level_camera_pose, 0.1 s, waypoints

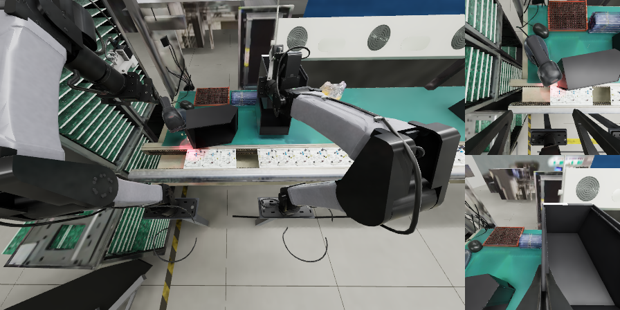R 134 299 523, -3 33 94, 100 -1 3, 4. L -298 265 372, 1 88 47, 100 -1 1, 92. Camera 565, -2 85 52, 100 2 0
R533575381497533594600499503004 L425566343501588547600499501092

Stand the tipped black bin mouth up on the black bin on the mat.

R534581380499535594600499502000
